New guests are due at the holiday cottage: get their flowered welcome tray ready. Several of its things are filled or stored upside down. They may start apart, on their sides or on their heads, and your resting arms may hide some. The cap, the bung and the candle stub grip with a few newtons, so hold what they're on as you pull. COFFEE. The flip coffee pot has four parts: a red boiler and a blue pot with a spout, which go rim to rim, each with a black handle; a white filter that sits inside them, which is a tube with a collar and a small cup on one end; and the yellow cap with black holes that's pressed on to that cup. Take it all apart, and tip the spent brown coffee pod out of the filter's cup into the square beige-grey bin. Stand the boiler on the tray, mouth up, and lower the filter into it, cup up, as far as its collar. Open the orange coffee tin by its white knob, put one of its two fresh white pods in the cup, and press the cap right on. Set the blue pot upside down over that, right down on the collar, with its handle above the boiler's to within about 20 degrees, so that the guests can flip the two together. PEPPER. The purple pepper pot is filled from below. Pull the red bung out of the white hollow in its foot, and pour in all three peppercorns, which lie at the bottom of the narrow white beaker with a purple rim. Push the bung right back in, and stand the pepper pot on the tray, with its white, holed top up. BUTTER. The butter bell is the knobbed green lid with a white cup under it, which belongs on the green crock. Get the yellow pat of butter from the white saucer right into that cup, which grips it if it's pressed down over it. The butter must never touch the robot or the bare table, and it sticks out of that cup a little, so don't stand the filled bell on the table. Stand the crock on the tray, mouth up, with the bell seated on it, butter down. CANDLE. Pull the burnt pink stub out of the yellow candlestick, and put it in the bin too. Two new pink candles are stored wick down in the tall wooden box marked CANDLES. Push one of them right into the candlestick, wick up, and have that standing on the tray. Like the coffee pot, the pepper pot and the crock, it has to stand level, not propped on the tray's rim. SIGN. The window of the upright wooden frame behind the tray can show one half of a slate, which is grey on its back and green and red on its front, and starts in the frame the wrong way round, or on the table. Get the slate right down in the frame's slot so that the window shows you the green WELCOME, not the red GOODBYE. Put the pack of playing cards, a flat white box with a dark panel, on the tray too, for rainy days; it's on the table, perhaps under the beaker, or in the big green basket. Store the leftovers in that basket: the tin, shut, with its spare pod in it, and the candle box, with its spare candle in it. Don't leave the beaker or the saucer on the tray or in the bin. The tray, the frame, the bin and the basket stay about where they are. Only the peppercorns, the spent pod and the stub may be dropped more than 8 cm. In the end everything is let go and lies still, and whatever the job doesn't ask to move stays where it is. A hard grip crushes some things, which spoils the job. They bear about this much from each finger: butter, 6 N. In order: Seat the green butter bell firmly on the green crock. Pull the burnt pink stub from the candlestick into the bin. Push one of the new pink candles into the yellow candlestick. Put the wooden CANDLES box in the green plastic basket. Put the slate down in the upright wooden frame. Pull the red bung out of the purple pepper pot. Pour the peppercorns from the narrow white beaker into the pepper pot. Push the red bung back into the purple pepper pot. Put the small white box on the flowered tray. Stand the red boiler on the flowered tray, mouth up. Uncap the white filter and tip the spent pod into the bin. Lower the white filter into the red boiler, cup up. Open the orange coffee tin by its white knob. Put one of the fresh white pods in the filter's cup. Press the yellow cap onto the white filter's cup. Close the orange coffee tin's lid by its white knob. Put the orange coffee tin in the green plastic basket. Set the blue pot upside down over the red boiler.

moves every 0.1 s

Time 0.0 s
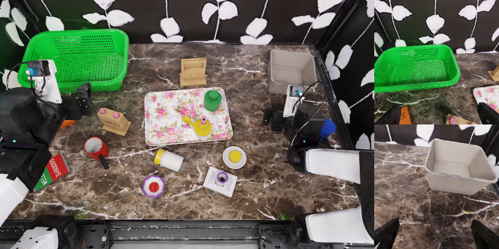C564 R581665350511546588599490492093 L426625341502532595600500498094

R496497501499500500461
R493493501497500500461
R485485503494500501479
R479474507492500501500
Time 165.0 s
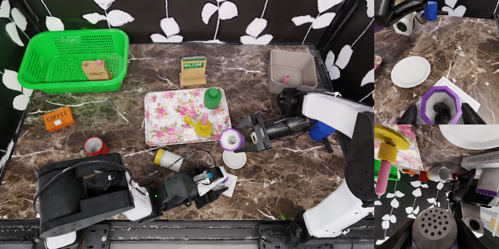C564 R533657313410541487523520405052 L528677291586538534537500407055

L503502502
L503502502
L502502501
L501502501
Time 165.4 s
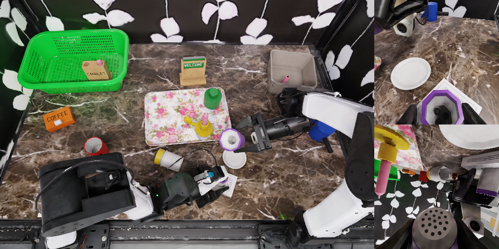C564 R533657313410541487523520405052 L529677292586538534537500407055

L500502500
hold
hold
hold
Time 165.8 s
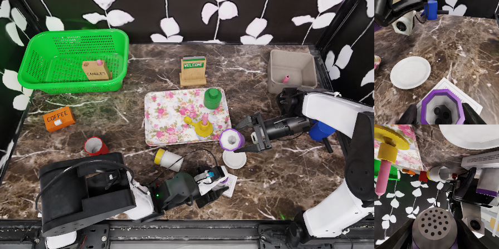C564 R533657313410541487523520405052 L529677292586538534537500407055

hold
hold
L500500500500500499464
L500500500500500499464
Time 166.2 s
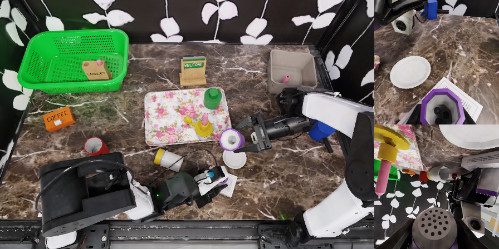C564 R533657313410541487523520405052 L529678292586539534537500407035

L500499500500500499481
L500499500500500499489
L500499500500500499490
L500499500500500499489
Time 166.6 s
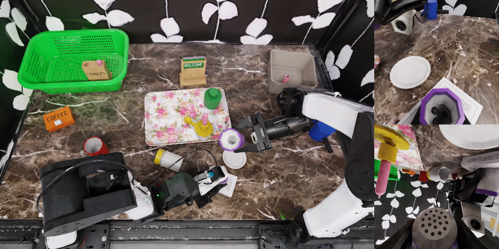C564 R533657313410541487523520405052 L529678292586538534537500407031

L500494500
L500489501
L500479500
L500469498
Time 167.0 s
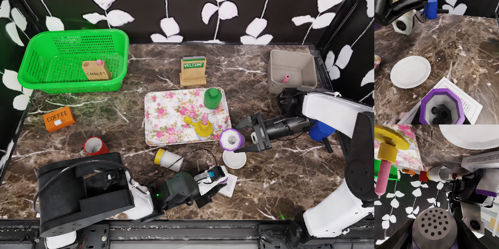C564 R533657313410541487523520405052 L529676292586539534537500407031

L501471499
L501481498
L500495498
L499498498
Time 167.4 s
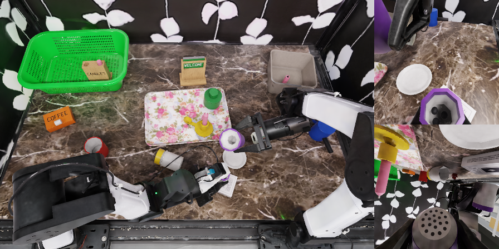C564 R533657313410541487523520405052 L529671292586538534537500407031

L500495499
L501494499
L501492499
L502492500
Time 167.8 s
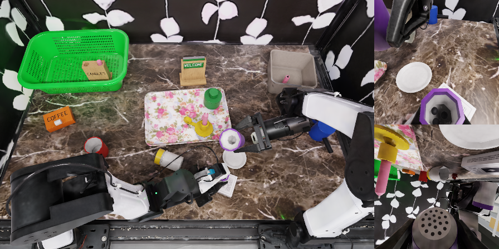C564 R533657313410541487523520405052 L529671292585539534537500407031

L501493501
L501497501
hold
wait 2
L493495505500498500490
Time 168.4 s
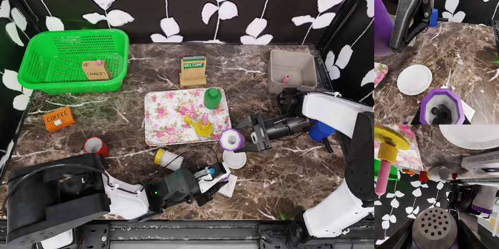C564 R533657313410541487523520405052 L529670292586538534537500407031

L484491510500495500490
L474486514500493500490
L465488517499490501490
L460493518498489503490
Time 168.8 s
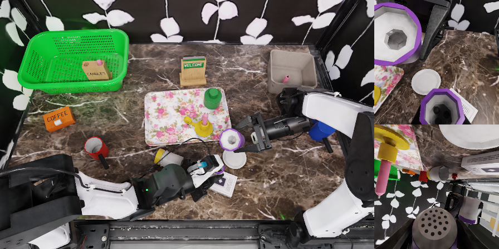C564 R533657313410541487523520405052 L523662296585534540543499410031

L459497517498489504490
L458501517498488505490
L457504517498488505490
R491495497498497501490 L456506517497488505490
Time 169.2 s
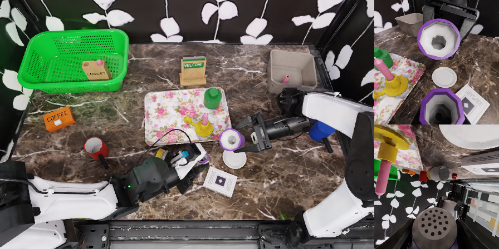C564 R533657313410541487523520405052 L512657302580534549553499415031

R481491493496494501490 L456506517497488505490
R470485490493491502490 L457507516497488504490
R466481490490490503490 L458508515497489504490
R465479491488490503490 L457511515497489505490
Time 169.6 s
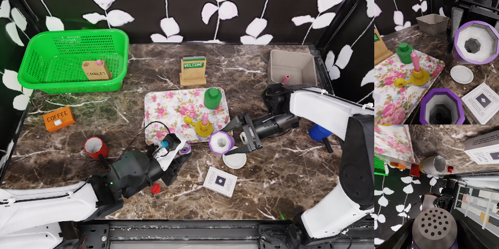C564 R523652309411539475534519408052 L500654308573534559563499422031

R465481490486490503490 L457511515497489505490
R465484489484491502490 L458513515497490505490
R465484488484491502490 L458516514497490505490
R465483489484491502490 L459520513496490505490
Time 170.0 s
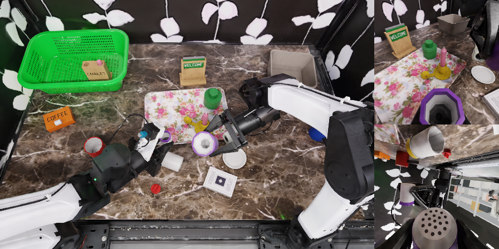C564 R511647306415533460546512412052 L486653315564534569574499432031

R465482489484490502490 L462521510497492504490
R466483489484490502490 L474516504496496503490
R468484489484491501490 L484511497495500503490
R480489492488494500490 L490501491493504502490
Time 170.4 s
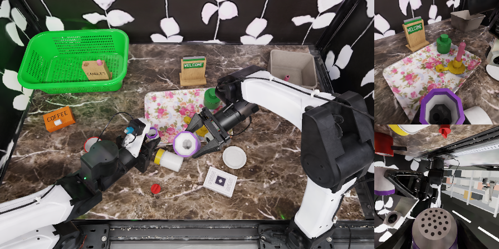C564 R500641302419526447556505417052 L478654317559536572578498438031

R491494496491498499490 L488497488490505501490
R499499500493501499490 L486491486484506501490
R500501502495501499490 L487488483480507500490
R500502503495501499490 L489488477474509500490
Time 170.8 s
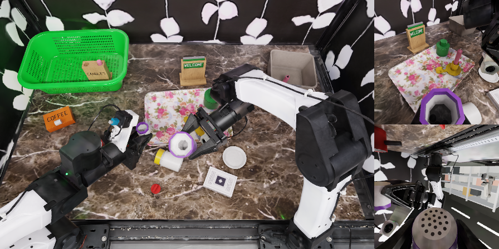C564 R499640301420524445557502418052 L473644316562538569576490436031

R500503503496501498490 L491493471469511501490
R500503503497501499490 L496498467466512501490
R500501502 L500498464465513500490
L505498463464513499490
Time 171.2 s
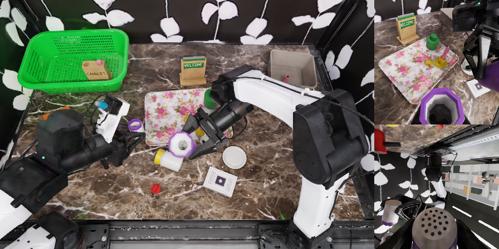C564 R498640301420523444557500418052 L472635311568551553571473434031

L508497464464512498490
L512495464465512497490
L514492464466511497490
L516489465466510497490
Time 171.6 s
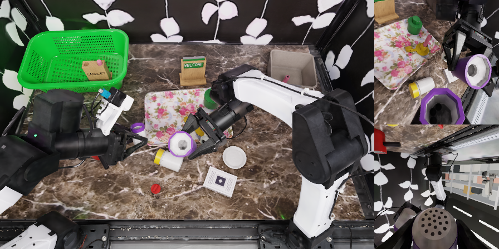C564 R498640301420523444557500418052 L475629304574560530564453439031

L518487466466510496490
L522486466467510496490
L524485466467510496490
L529484468467510496490
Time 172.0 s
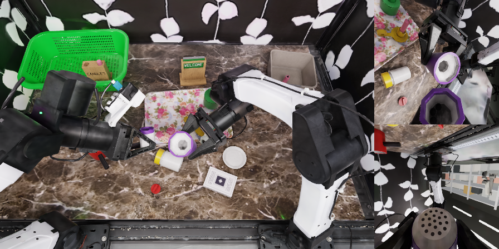C564 R498640301420523444557500418052 L482622297578562507556436448031

L531483470468509496490
L533489473471507497490
L531494477475506498490
L527498482479504498490
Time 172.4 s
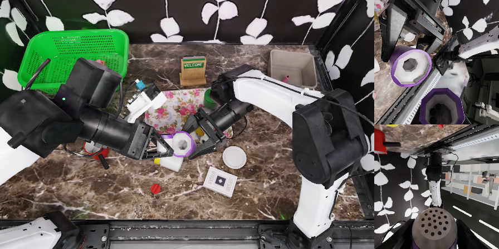C564 R498640301420523444557499418052 L492618291580559488551423460031

L522503488484502499490
L518507493489501499490
L516509496492501498490
L514511498494502499490
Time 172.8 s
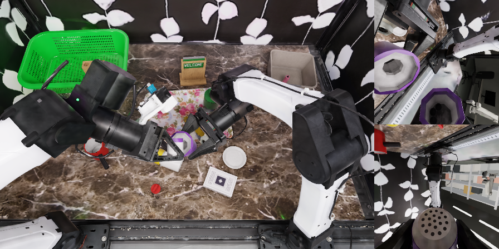C564 R498640301420523444557499418052 L497617289580557483549420466031

L511513498494502500490
L508516498494502500490
L505517498495501500490
L503519498495501501490
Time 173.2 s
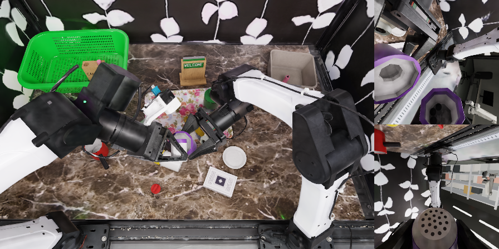C564 R498640301420523444557499418052 L498620289581556482550419468031

L502517499496502500490
L502513499497502500490
L502511498497502500490
L503509496497503500490
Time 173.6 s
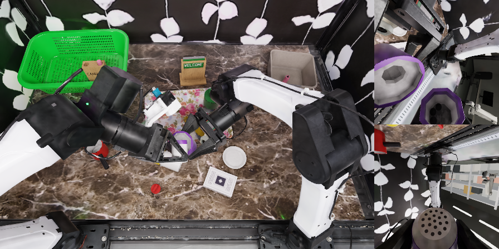C564 R498640301420523444557499418052 L499621289581556483549419468031

L502509496497502500490
L502510497496502501490
L501510497496502501490
L501508497496502501490
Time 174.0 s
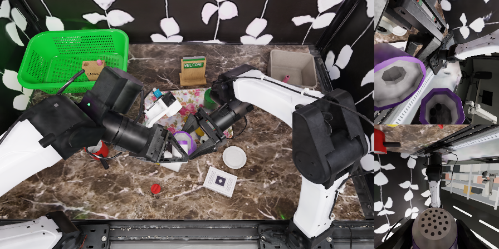C564 R498640301420523444557499418052 L499622289581556481549419469031

L501506497497502501490
L501504498
L500502499
hold
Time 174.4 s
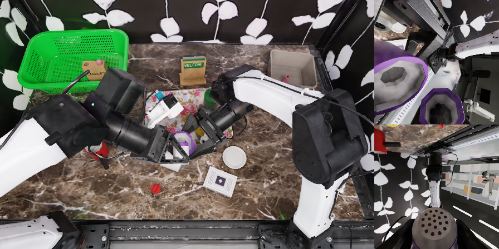C564 R498640301420523444557499418052 L499623289580556479549418470031

hold
hold
L499500498497499500490
L499498496494499500490
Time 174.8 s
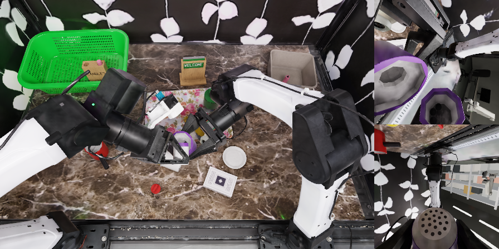C564 R498640301420523444557499418052 L499623288580556479549418470031

L499498496490499500490
L499497497487499500490
L499497499485499500490
L499494501485498500490
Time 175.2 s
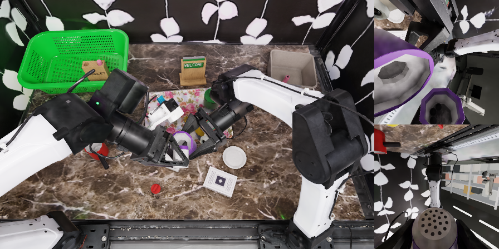C564 R498640301420523444557499418052 L499625287579554472550416479031

L500490501486499499490
L500488501487499498490
L500488502486499498490
L500489501486499499490
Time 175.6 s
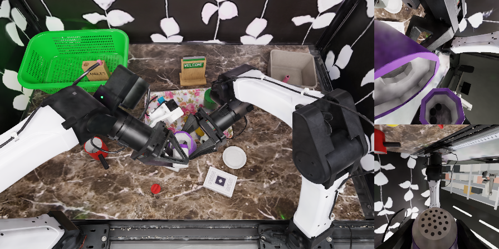C564 R498640301420523444557499418052 L499624287580549465549414490031

L500488501486499499490
L500488501486499499490
L499487501485499499490
L499488502485499500490
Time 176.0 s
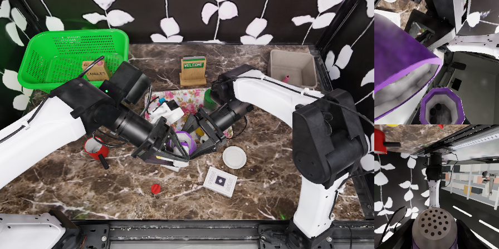C564 R498640301420523444557499418052 L499623288580545459549413501031

L499487501485499500490
L499487501485499499490
L499487501484499499490
L499488501484499499490
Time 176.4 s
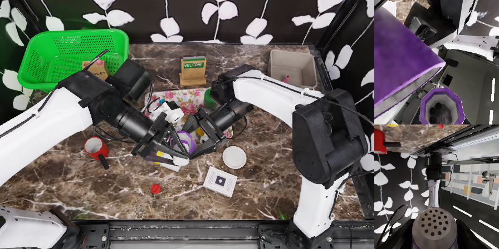C564 R498640301420523444557499418052 L499622289580539454549414513031

L499488501484499500490
L498488501485499499490
L498488500489499499490
L498490500493500499490
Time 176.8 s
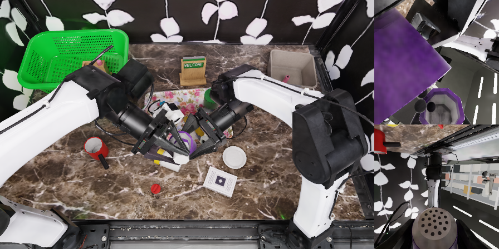C564 R498640301420523444557499418052 L499621289580533450549416523031

L499490500496500499490
L499491501
L499493501
L499493501
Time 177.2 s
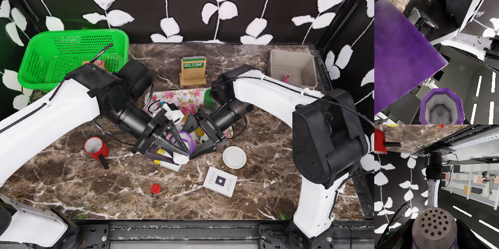C564 R498640301420523444557499418052 L499620289580532449549416525031

L499494501
L500496500
L500499500
hold
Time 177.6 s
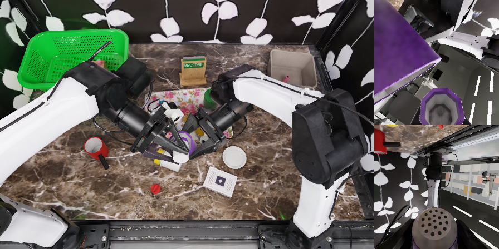C564 R498640301420523444557499418052 L499619289580531449548416526031

hold
R509500506500503500490
R517500511500507500490
R527500517500511500490
R533499517500512500490
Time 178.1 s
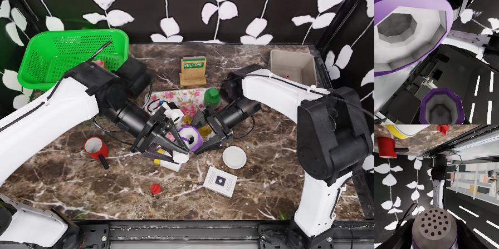C564 R504642306416522451549496413052 L499619289580531449548416526031

R535494517502512501490 L500494500
R535491515504512501490 L500487501
R536490513503511501490 L504482500503500500490
R536491511502511500490 L508482498505501500490
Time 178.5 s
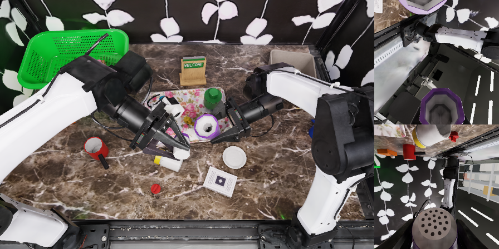C564 R515642314409522466535498406052 L500615290581531450547415524031

R536492512502511500490 L517497499509501501490
R536493510501511499490 L524510501515500501490
R535493510501511499490 L531523504520499502490
R535493509501510499490 L533530508524498501490
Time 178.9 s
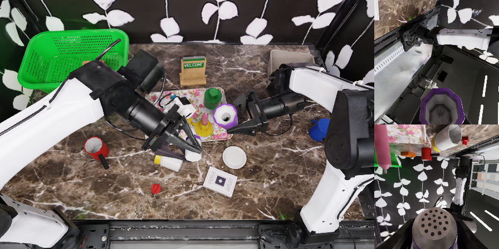C564 R528642322404521481519499402052 L507618289579536451549414516031

R535493509501510499490 L535529512527497500490
R535494510501510498490 L537528515529496499490
R534495511500510498490 L539527517530496499490
R534495512499511498490 L540530518530496499490
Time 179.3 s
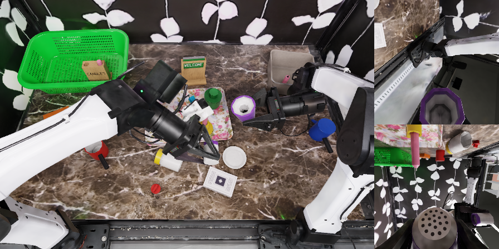C564 R540641328402521496504500400052 L517625289579546459549413495031

R534495513499511498490 L541532519530495499490
R534495514499511498490 L541534520529495499490
R534496516499511499490 L541531520530495499490
R534497516498511499490 L542528521531495498490
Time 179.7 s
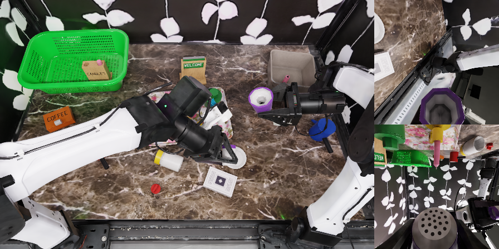C564 R552640334403522511490502401052 L528635291578555471550417476031

R534499517497511499490 L542527521532496497490
R533500517497512500490 L542526521533496497490
R532500518497512500490 L542525521533496496490
R531500519498512500490 L542522521533496496490
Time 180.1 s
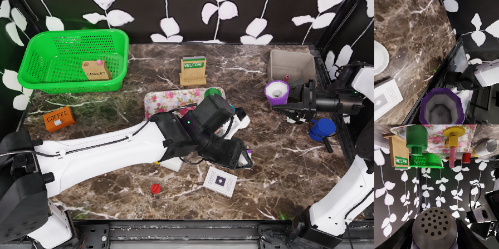C564 R563640339405523523476501403052 L540646293577561484550425457031

R521499515499508500490 L543519522533496495490
R510499509499504501490 L544516523534496495490
R502499504 L546512524534496494490
R500498502 L547507524535496493490
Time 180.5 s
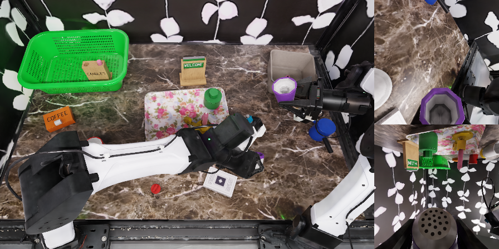C564 R568641342407523528471500404052 L551657295576564498551439439031

R499497502 L547505524535496492490
R499496501 L546505523535496493490
R499497501 L546505523535496493490
R499498500 L546504522534495493490
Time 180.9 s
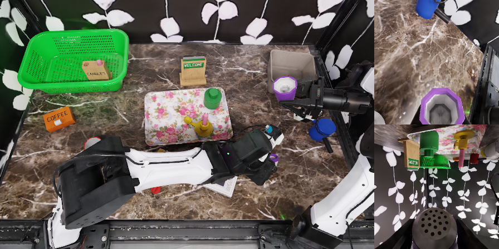C564 R568640343407523529470500404052 L563665298577562513548456424031

L546502522534495493490
L546501521534495493490
L545500520534496493490
L544500519534496493490
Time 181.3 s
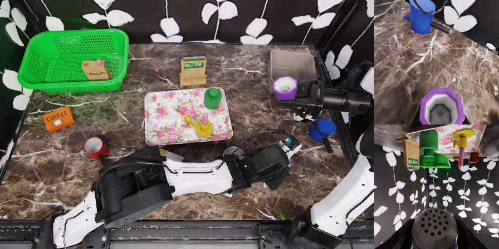C564 R568640342407522529470499405052 L577672301579555528547477415031

L539501518532496494490
L534500516528495494490
L526497514524495494490
L517496511518495494490
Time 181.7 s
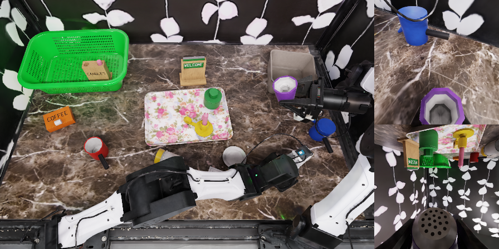C564 R568640342407522529470499405052 L586679303579547538546495411031

L510495509513495494490
L506495508509495494490
L506495506507496494490
L506494505507496494490
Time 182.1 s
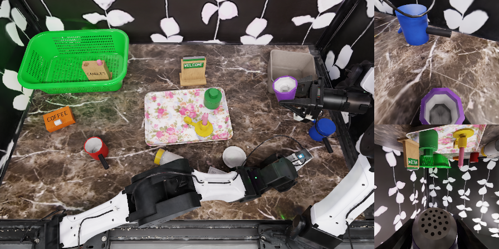C564 R568640342407522529470499405052 L587682304579545541546499411031

L505494505506496494490
L505494505506496494490
L504497504505496495490
L504499504505496495490
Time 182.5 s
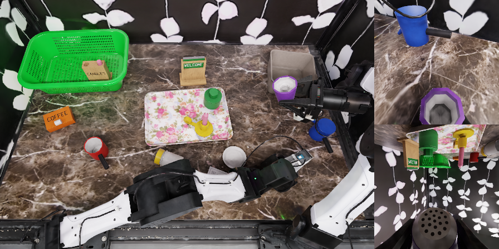C564 R568640342407522529470499404052 L588682305580543541546499411031

L503499503504496496490
L502499503504496497490
L501499503504496497490
L500499503504496498490
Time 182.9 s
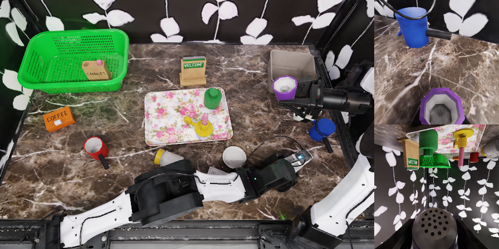C564 R568640342407522529470499404052 L588682305581542542546499411031

L500499503504496498490
L500499503504496498490
L500499502503497498490
L500499501502498498490
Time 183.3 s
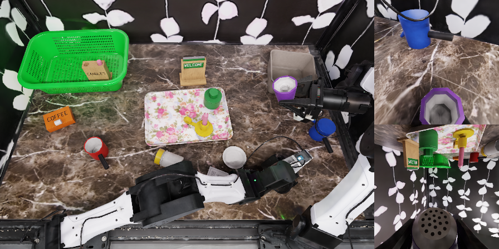C564 R568640342407522529470499404052 L588682305580540545548500412031

hold
hold
hold
hold
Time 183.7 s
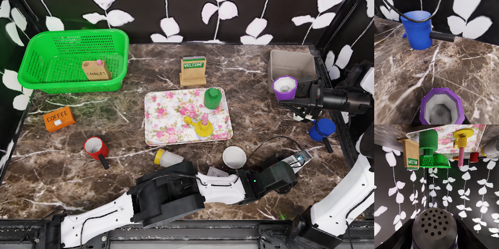C564 R568640342407522529470499404052 L588682306580539546549501413031

hold
hold
hold
L500501499500500501518
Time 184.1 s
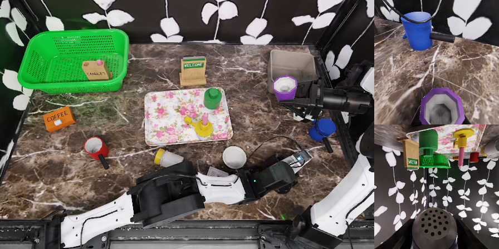C564 R568640342407522529470499404052 L588682306580538546549501413032

L500501499500500501518
L500500499500500500513
hold
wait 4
L494498498499501501500
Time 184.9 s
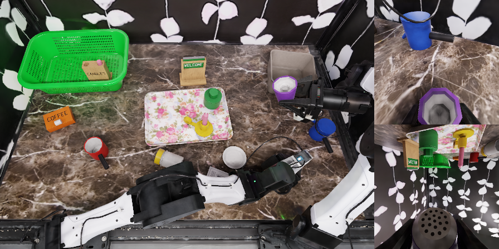C564 R568640342407522529470499404052 L588682306580538546549501413047

L488496495497502502500
L479490489498502502500
L471485484497502503500
L468478482498501502500
